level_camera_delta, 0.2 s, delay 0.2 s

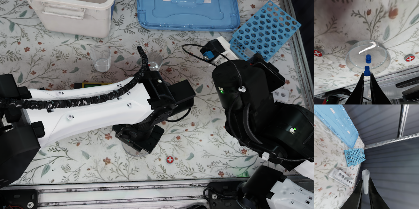R 257 457 276, 38 33 86, 40 -90 16, 12. L 15 652 135, -8 98 -16, 86 -2 -51, 12. Camera 694, 11 93 35, 99 -11 0

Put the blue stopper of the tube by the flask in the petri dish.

R500500500500500500488 L502502501501499500488
